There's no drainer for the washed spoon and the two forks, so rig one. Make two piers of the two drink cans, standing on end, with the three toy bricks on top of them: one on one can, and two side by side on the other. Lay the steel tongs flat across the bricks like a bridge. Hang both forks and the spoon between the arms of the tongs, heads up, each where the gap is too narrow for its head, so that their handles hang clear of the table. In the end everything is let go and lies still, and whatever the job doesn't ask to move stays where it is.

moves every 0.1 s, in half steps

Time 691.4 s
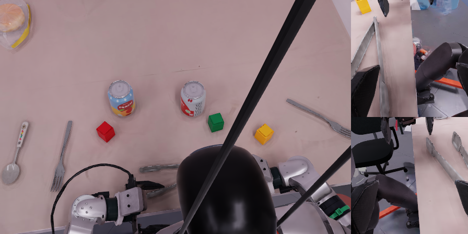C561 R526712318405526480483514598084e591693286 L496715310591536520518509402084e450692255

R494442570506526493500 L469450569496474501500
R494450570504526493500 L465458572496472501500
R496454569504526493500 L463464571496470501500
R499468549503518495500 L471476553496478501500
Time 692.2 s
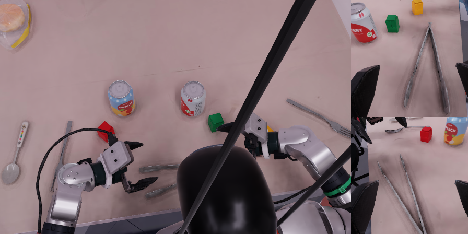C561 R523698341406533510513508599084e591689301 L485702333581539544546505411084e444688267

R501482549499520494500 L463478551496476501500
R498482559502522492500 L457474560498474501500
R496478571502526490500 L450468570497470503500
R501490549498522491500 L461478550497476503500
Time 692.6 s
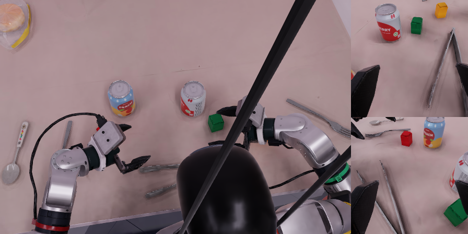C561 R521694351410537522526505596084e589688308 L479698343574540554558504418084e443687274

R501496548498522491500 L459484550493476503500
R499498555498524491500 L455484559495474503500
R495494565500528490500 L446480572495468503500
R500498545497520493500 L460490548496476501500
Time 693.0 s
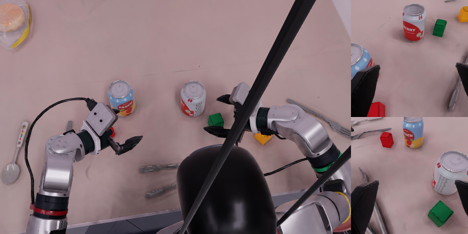C561 R520693360416542534538504592084e585687314 L473695352565543562568502427084e443684281

R500504543497520493500 L459496550495476503500
R500506553498524491500 L455496559495472503500
R496506559500526490500 L449494568495470505500
R502506544500520492500 L460500546495478503500
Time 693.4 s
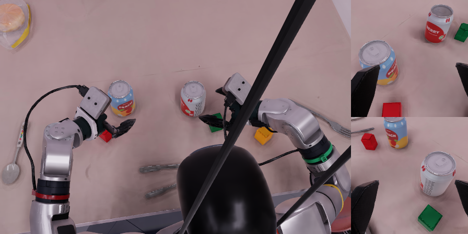C561 R519695367422546542549504587084e581687318 L467695362556546569578500437084e444683287

R506508536500518492500 L464504539495480503500
R504504534501516494500 L469504536497482503500
R502502533501516494500 L470500538499484504500
R503500530501514494500 L472500532499486504500
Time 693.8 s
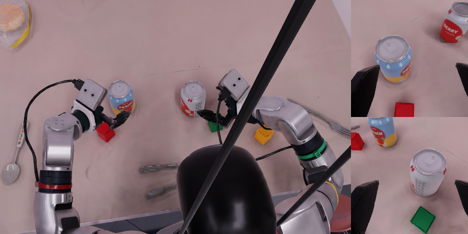C561 R519697371427549548556503583084e578688320 L463698367549549572583498444084e445682291

R504498526503512495500 L477496527501488504500
R503496523503510497500 L480492524503490503500
R503496521503508497500 L483490521503492503500
R502494519503508497500 L485488521503492503500
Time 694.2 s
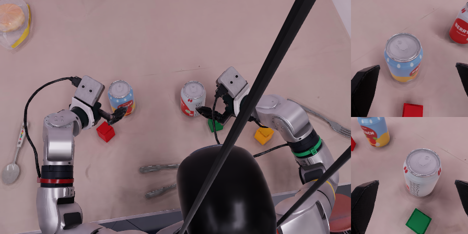C561 R519698374430551550560502580084e576688321 L461699370546551573586498448084e446682293

R502494519503508497500 L485488521503492503500
R502494519502508499500 L485490521503492503500
R503492515504506499500 L488488516503494503500
R504490511 L491484510503496503500
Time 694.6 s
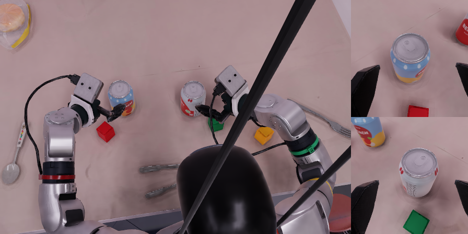C561 R519699375433552552562501578084e575688322 L460700372543552574587497451084e447681295

R502488509 L494482509
R502488509 L494484507
R502488509 L494484507505498503500
R501490506 L496484507505498503500
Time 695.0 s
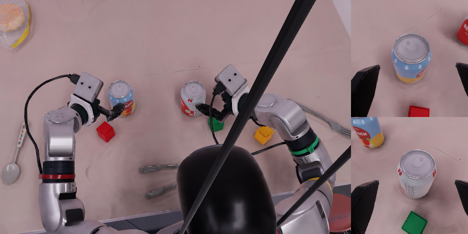C561 R519698376433552554563500578084e575688322 L460700372542552575588498452084e447681295

R501494504 L497484505
R501496504 L497488503
R501496502 L498494501
R501496502 L498496501
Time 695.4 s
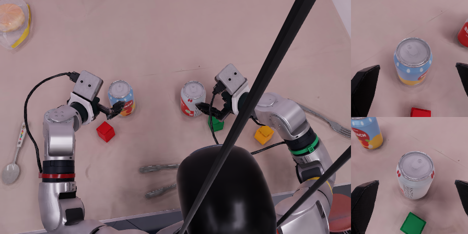C561 R519698376433551554563499578084e575688322 L459698373541551576588499452084e447681296

hold
hold
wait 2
R495508505 L503508507
R490516508 L505516512
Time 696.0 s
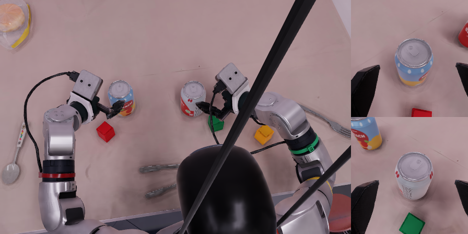C561 R519698377434551555563500577084e575688323 L459698373541551576588500453084e447681296

R478530515 L511532521
R469540519 L516544528
R468546523 L517550533
R468546523 L515550532
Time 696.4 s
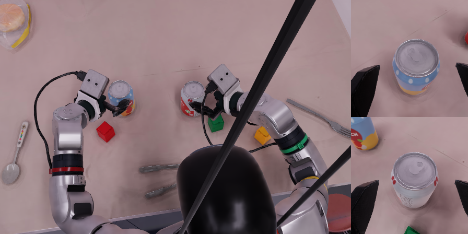C561 R514704381434551555564500577084e571689323 L462705379541550576588499453084e451683300

R471540520 L514546528
R473536518 L511542523
R478528513 L510534519
R481524510 L511528515
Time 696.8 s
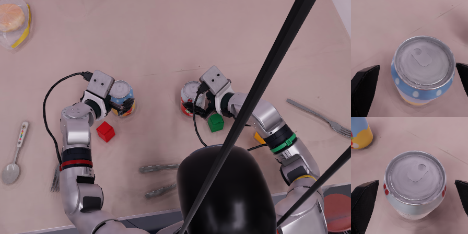C561 R511710384434551555564500577084e567690324 L463710383540550576589500454084e455683304

R484516507 L512522511
R485512505 L510518509
R485510503 L511514507
R487508501 L511512505
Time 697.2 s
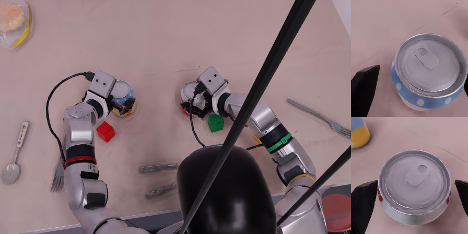C561 R510713386434552555564500577084e566691324 L463713385539550577589500454084e457683306

R488504499 L512510503
R488502497 L512508503
R489500495500496500466 L512504501500504500466
R491500496500496500466 L512504501500504500466
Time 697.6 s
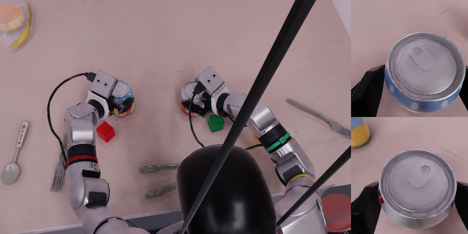C561 R509713386434552555564500577068e565691325 L464714385541550576589499453067e457683306

R493500496500498500480 L508502502500504500480
R495500497500498500485 L506504499500504502486
R495500497500498500485 L506504499500502502486
R495500497500498500485 L506502499500502500485
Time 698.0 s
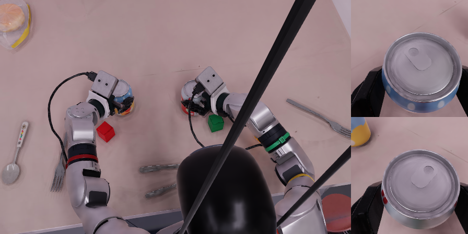C561 R509713386434552555564500577065e565691325 L464714385540550576588501453065e458683307

R497500497 L504502499
R497500497 L504502499
R495490495 L502492499
R496480491 L503482497
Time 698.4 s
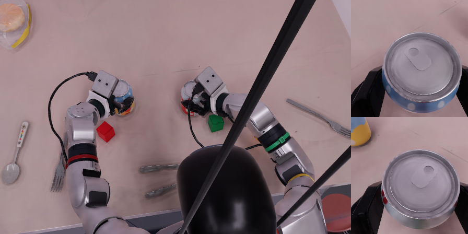C561 R509713385434552554563499577065e565691325 L464714385541551576588500453065e457683306

R493468478 L503462495
R493456470 L501444494
R491460451503504505490 L503432495
R488474436503506503490 L504430493
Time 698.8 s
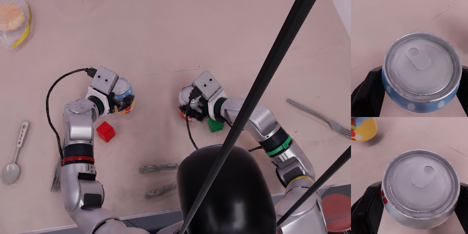C561 R507710380435554554563500577065e565692324 L465709383541553574588499452065e455682305

R488482440503504503490 L502442492
R488488446505504503490 L507456469
R491498451505504503490 L513468444504496499490
R491512459503502503490 L519470428506496499490
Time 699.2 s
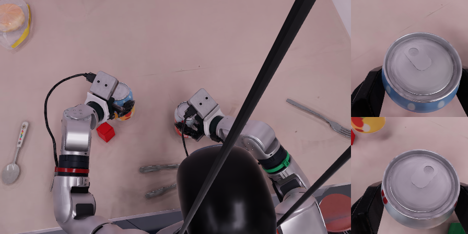C561 R505711367436554555565500576065e564698318 L467705375540555574588498453065e451684298

R495518478505502503490 L525464430511498498490
R496516491505500503490 L516464450511498498490
R494504499505500503490 L512468449510498500490
L512472441510496500490
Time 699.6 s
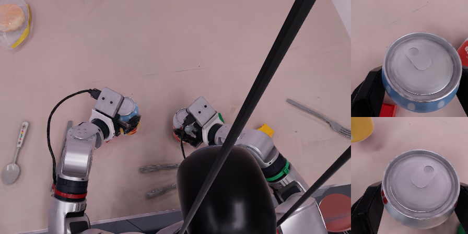C561 R504713365436552556565499576065e565700315 L471704365540553574588498453065e449689290

L508478448508496502490
L505482460508496502490
L502494466508496500490
L501514471506496499490
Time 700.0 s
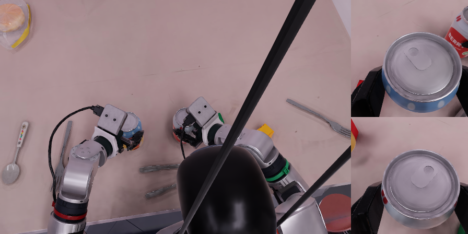C561 R504713365436552556565499576065e565700314 L473704355539553575589498454065e448692283

L499518487508498500490
L496518501510498502490
L493520503508498502490
L493518503506498501490
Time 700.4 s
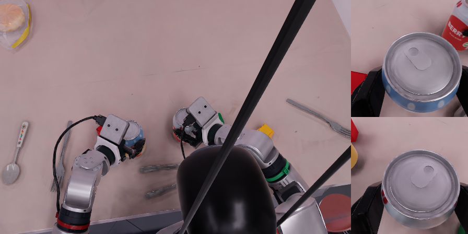C561 R504713365435552556565499576065e565700314 L474710352539552576589498455065e450695278

L493506503506498501490
L493504503506498501490
L493506503
L493510503
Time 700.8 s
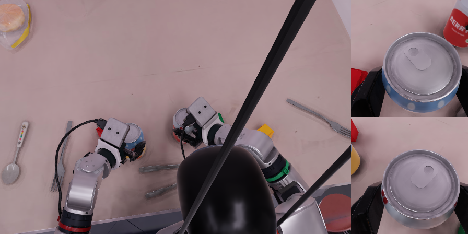C561 R504713365435552556565499576065e565700314 L474713352539552576589498455065e450696276

L493508503
L494508501
L496506501
L494504501
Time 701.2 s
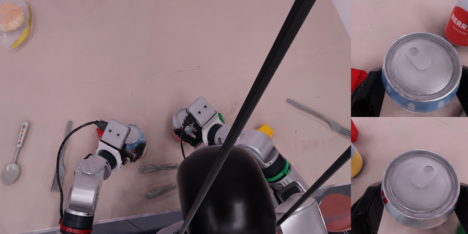C561 R504713365435552556565499576065e565700314 L474714353539550577589499455065e451697275

L494504501
L492504498
L492504498
L492504498
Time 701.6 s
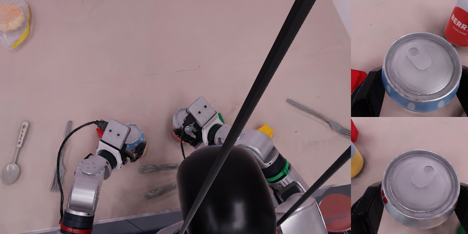C561 R504713365435552556565499576065e565700314 L474714353539550577589500455065e451697275

L492504498
L492504498
L492504498
L494504499
